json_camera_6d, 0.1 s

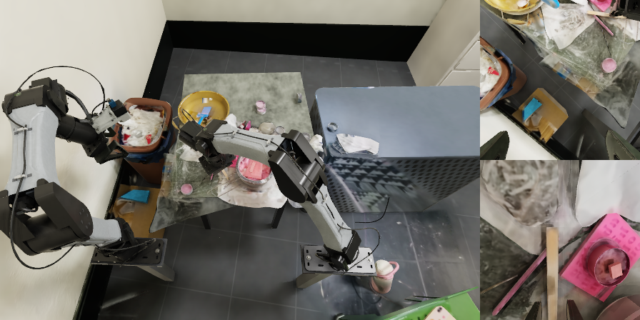R -65 19 904, 7 27 96, 84 -54 9, 22. L -340 -45 737, 40 21 89, 59 68 -43, 84. Camera 821, 0 -52 -86
{"right": {"position": [-0.065, 0.019, 0.904], "rotation": [-0.540, -0.798, 0.268, 0.839, -0.537, 0.089], "gripper": 0.022}, "left": {"position": [-0.340, -0.045, 0.737], "rotation": [0.699, -0.700, -0.149, 0.593, 0.683, -0.426], "gripper": 0.084}}

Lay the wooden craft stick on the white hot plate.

{"right": {"position": [-0.063, 0.025, 0.913], "rotation": [-0.543, -0.790, 0.285, 0.835, -0.543, 0.086], "gripper": 0.022}, "left": {"position": [-0.340, -0.045, 0.738], "rotation": [0.700, -0.698, -0.149, 0.592, 0.684, -0.425], "gripper": 0.084}}
